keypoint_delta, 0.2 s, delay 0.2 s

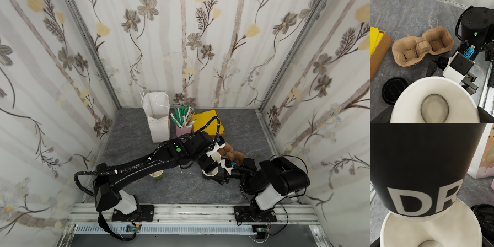R 155 790 320, -97 13 20, 20 1 98, 82. L 130 639 320, 63 72 28, 41 -1 -91, 89. Camera 883, 1 78 63, 100 -1 0

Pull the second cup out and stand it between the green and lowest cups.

R500500500498500489502500511 L454500494500499516494499503
